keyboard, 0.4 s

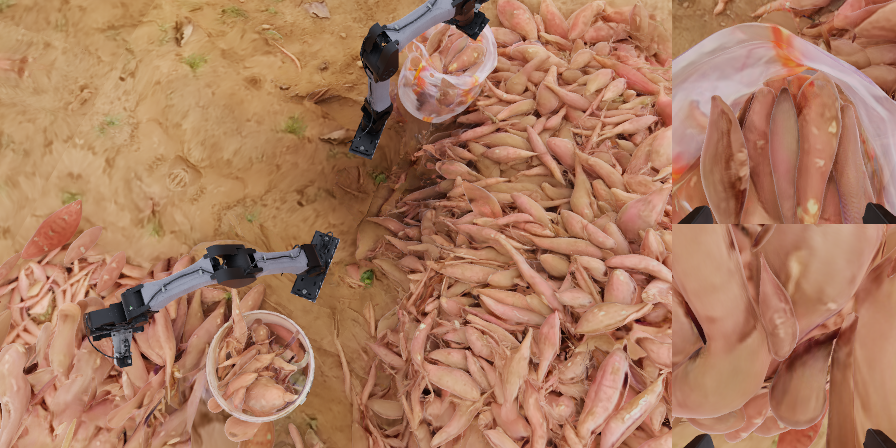R -608 1437 147, -57 81 -10, -78 -58 -25, 80. L 383 1308 1022, 27 89 37, 80 0 -60, 80. Camera 1723, 0 96 29, 100 0 0

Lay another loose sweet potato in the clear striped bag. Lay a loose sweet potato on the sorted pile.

R> a1 r1
